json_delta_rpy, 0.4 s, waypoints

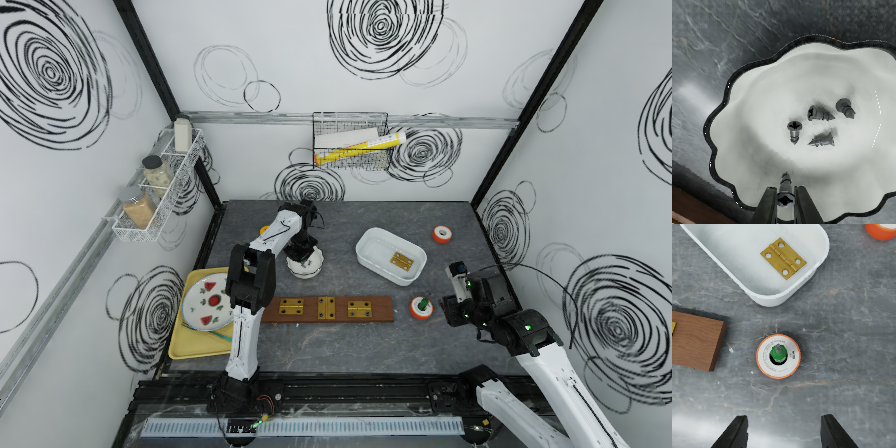R 199 -249 195, 59 13 -80, 22 -97 0, 45. L 404 174 70, -1 -1 -100, 77 -63 -1, 12. Camera -122 74 900, 64 -2 -77, 0 -100 2

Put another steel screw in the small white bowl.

{"right": {"position": {"x": 0.0, "y": 0.0, "z": 0.1}, "rotation": {"roll": 0.0, "pitch": 0.1, "yaw": 0.0}}, "left": {"position": {"x": 14.5, "y": 4.6, "z": -27.4}, "rotation": {"roll": 0.4, "pitch": 0.1, "yaw": -0.4}, "grip": 0.30}}
